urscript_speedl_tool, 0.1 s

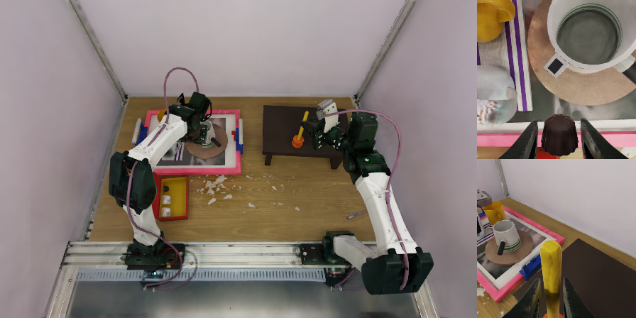R 209 627 503, -59 30 75, 78 0 62, 10. L -170 803 568, -12 92 36, 99 15 -6, 24. Camera 950, 0 86 51, 100 0 0

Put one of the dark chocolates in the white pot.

speedl(in_tool([0.000, 0.000, 0.000, 0.00, 0.00, 0.00]), a=5) # right
rq_move(255) # right
speedl(in_tool([0.075, 0.070, 0.033, 0.14, 0.06, -0.75]), a=5) # left
rq_move(203) # left
